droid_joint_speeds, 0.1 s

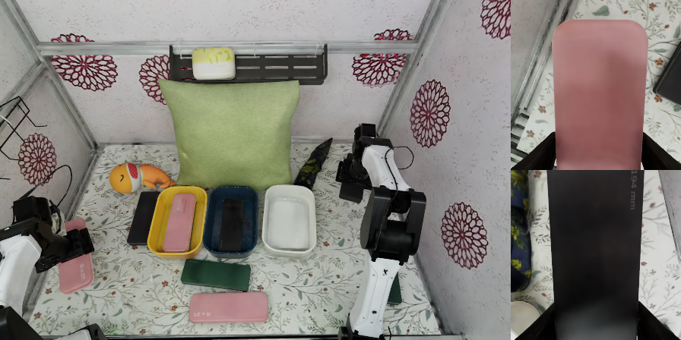R joints -10 122 105 -57 3 9, 471 -400 108, 27 -12 -95, -34 -94 2, 70. L joints 25 70 52 -51 -1 -1, 238 416 122, 29 14 -95, 42 -91 -1, 76. Camera -108 -69 878, 64 -1 -77, -2 -100 0

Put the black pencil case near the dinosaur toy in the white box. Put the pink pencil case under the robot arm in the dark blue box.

[-0.02, -0.02, -0.04, 0.05, -0.03, -0.05, 0.67, 0.00, 0.01, -0.01, 0.03, 0.00, 0.00, 0.59]
